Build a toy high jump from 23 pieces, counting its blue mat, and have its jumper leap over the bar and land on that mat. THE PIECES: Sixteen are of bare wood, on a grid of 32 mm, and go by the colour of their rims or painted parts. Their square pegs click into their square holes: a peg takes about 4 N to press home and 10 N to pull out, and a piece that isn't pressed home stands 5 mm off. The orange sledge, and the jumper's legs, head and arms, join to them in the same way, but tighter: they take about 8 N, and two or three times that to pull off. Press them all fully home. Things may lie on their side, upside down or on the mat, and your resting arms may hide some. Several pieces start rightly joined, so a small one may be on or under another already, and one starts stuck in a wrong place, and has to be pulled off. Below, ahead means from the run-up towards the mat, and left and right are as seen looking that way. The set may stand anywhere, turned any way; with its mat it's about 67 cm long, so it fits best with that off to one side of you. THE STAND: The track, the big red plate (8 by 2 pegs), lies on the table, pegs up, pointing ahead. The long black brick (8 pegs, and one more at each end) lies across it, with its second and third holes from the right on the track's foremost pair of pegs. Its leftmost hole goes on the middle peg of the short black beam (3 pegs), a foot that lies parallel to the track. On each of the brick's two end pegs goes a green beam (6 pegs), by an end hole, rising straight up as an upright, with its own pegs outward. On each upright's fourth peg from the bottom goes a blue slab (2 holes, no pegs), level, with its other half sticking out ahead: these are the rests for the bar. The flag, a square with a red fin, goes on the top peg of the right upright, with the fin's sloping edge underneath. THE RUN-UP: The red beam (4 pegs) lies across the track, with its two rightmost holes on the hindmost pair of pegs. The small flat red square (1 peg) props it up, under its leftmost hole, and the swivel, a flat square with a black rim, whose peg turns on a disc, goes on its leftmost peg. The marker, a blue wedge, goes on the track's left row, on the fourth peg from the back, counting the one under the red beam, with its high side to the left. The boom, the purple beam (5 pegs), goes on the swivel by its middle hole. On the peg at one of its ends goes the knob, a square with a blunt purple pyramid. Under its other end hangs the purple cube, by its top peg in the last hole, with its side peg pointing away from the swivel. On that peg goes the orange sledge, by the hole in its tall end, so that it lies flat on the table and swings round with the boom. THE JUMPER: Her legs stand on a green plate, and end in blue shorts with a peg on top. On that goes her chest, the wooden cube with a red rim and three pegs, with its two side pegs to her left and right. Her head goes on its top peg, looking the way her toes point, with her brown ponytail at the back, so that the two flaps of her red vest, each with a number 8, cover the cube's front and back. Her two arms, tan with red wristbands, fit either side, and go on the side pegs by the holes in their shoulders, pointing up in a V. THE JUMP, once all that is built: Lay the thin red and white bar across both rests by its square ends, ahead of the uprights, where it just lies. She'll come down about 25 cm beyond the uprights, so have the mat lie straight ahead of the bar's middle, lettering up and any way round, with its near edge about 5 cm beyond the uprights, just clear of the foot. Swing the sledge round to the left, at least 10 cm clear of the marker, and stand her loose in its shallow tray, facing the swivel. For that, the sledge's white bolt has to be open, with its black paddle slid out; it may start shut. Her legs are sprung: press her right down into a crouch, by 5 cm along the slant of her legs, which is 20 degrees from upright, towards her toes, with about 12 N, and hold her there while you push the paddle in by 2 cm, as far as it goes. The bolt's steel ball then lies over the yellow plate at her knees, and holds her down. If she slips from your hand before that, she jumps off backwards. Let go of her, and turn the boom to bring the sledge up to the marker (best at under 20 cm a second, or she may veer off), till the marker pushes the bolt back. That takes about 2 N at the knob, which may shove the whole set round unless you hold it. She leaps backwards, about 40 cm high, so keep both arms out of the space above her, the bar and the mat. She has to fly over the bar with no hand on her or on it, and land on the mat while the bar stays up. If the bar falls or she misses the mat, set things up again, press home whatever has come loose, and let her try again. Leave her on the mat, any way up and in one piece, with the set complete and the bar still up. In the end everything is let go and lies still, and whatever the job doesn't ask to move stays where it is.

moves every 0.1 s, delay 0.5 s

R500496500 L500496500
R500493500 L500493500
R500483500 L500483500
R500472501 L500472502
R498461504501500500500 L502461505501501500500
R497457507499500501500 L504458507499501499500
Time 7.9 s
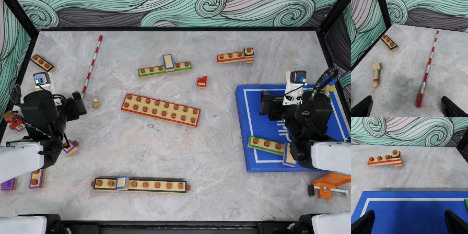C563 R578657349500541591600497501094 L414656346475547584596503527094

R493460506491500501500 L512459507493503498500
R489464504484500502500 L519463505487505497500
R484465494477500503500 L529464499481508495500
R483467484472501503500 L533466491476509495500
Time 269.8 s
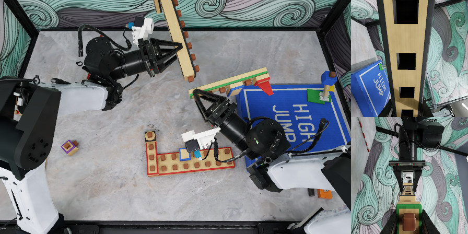C563 R512625328428484567494404471031 L504619357596487524494404472031

R496499514
R497500514
R497500512
R497500510 L500498499
R496501509 L500498499
R497501509 L500498499
R497502508 L500498499
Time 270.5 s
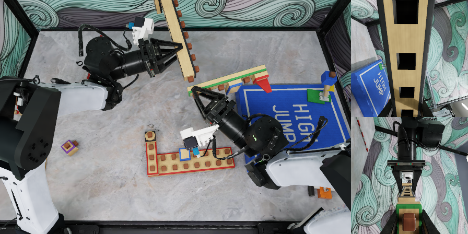C563 R511625330428483568494405471031 L504619357596488524495404473031

R498502507 L500498499
R498501506 L500498499
R498501506 L500498500
R498501506 L499498500
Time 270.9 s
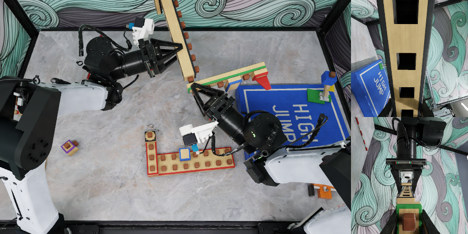C563 R511624331428483568494405471031 L504619357596488524495404473031

R499501505 L499498500
R499500503
hold
hold
hold
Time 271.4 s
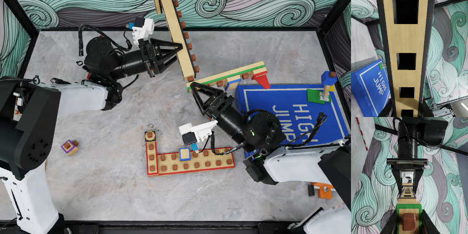C563 R511624332428484568494405471031 L504619357596488524495404473031

hold
hold
R500497503500501501490 L502502497500502500490
R501494506500503502490 L504502494499504501490
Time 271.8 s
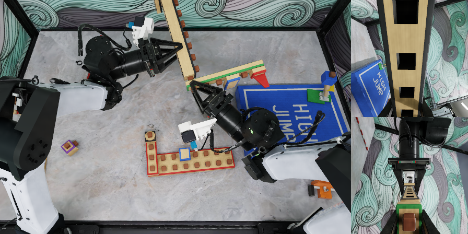C563 R510625333429484568494404471031 L504618357596488524495404473031

R502492509501504502490 L506504489499506501490
R504490512501505503490 L509506485499509502490
R506488514502506503490 L512508478499512503490
R508488515502507503490 L515510474499514503490
R511486515503509504490 L516513469499516504490
R513484517503510504490 L519515464498519505490
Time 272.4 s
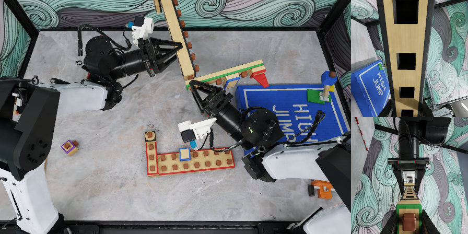C563 R510624334429484568495404472031 L504618357596488524495404473031

R516481519504512505490 L522517456498523506490
R518478521505513506490 L524519449498527506490
R519478520505513506490 L523518450498526506490
R518478519505513506490 L523518450498526506490
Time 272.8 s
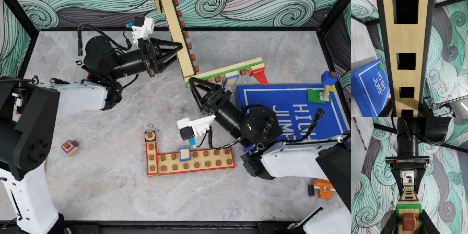C563 R510623335429484568495404472031 L504618357596488523494404473031

R518478519505513506490 L523518450498526506490
R518478519505513506490 L523518450498526505490
R512486513504508504490 L519515460499521504490
R505493506502504502490 L515511469499516503490
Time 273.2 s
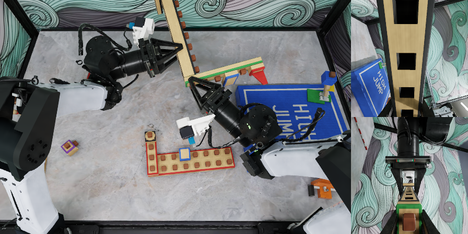C563 R509624336429484569495404473031 L505619357597489523495404474031

R503497501501502501490 L511508478500512502490
R502500497501501500490 L508506484500509501490
R501501495501500500490 L507505486500507501490
R502501495 L505503491500505501490
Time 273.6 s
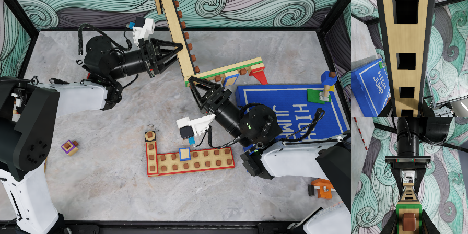C563 R509624336429484569495404473031 L505619357597489523495404474031

R503501496 L503502495501503500490
R503501497 L501500498501502500490
R503501496 L500499500501501500490
R502501496 L499498502501500499490
R503501496 L498498505501499499490
R502500499 L498497504
R500500502 L498497504
R500500502 L498498503
L499498502
R499499501 L499498502
R498500501 L499498502
R498500501 L498498502
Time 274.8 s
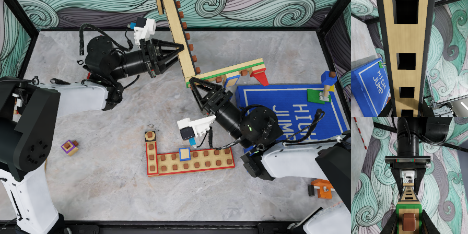C563 R510624335429483569495404472031 L505619356597489522495404474031

L498498502
L499498502
L499498502
L499498502
L499499502
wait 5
R500502500
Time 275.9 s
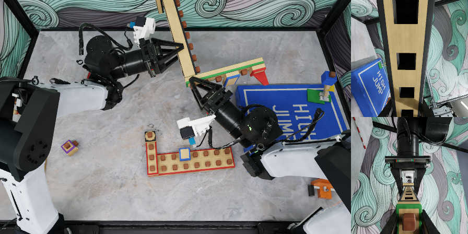C563 R510623335430483569495404471031 L505618357597488522495404473031

hold
hold
hold
hold
hold
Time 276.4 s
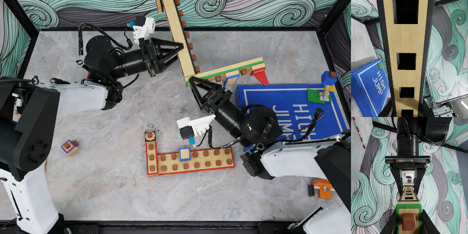C563 R510623335430483569495405471031 L505618357597488522494404473031

R500501500499500501521
R500501500499500500521
R500501500499500500516
R501500500 L499503500
L500505500
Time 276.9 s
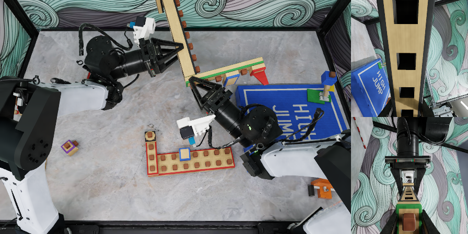C563 R510623335430483569495404471031 L505618357597488522494404473031

R501498500 L500506500
R503498497 L500506500
R506499494 L500505500
R513501487 L500505500
